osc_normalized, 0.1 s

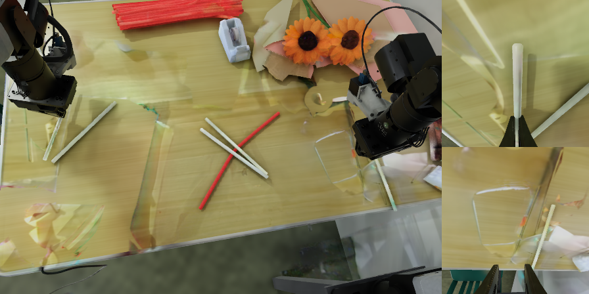R 271 -327 89, 0 -10 -100, 14 -99 9, 29. L 460 255 31, -5 1 -100, -30 -96 1, 5. Camera 119 36 621, 34 -14 -93, -18 -98 9

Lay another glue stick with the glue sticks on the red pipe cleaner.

[-0.039, -0.136, -0.009, 0.025, 0.001, -0.091, 0.32, 0.004, -0.002, -0.003, 0.007, -0.005, -0.003, 1.00]
